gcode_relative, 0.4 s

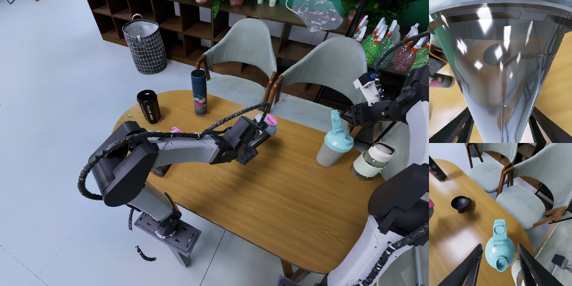R 533 -167 250, 52 49 -70, 71 -70 4, 58. L 351 121 126, 74 -1 -67, -32 -88 -35, 76. Camera -119 3 714, 56 28 -78, 46 -89 0

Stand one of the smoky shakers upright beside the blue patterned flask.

T1 G91 G1 X0.0 Y0.0 Z0.0 A0.0 B0.0 C0.0 S58.5
T2 G91 G1 X32.5 Y-42.4 Z-4.6 A-5.4 B-9.4 C4.7 S49.7
